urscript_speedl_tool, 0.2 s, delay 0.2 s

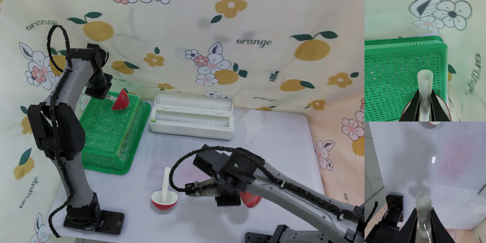R 124 713 168, 1 100 0, -4 0 100, 23. L -312 709 552, -14 97 20, 29 -15 94, 18. Camera 864, 0 86 52, 100 0 0

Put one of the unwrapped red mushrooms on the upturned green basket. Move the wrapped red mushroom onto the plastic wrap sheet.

speedl(in_tool([0.082, -0.032, 0.011, -0.01, -0.01, -0.71]), a=5) # right
rq_move(255) # right
speedl(in_tool([0.003, -0.001, -0.002, 0.01, -0.02, -0.01]), a=5) # left
rq_move(255) # left
